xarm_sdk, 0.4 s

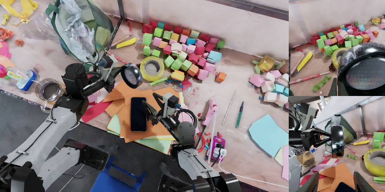R 300 31 173, 51 86 -1, 81 -48 -35, 59. L 371 186 190, 83 -44 -34, -48 -88 -3, 3. Camera 144 1 768, 26 9 -96, 34 -94 0
right.set_servo_cartesian([300.4, 31.1, 173.0, -92.4, -69.5, -28.1])
right.set_gripper_position(546)
left.set_servo_cartesian([370.6, 186.4, 190.1, -174.3, -69.9, -33.8])
left.set_gripper_position(32)

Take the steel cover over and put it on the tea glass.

right.set_servo_cartesian([300.4, 31.1, 173.0, -92.2, -69.5, -28.3])
right.set_gripper_position(554)
left.set_servo_cartesian([366.5, 179.7, 176.6, -181.8, -69.1, -28.3])
left.set_gripper_position(0)
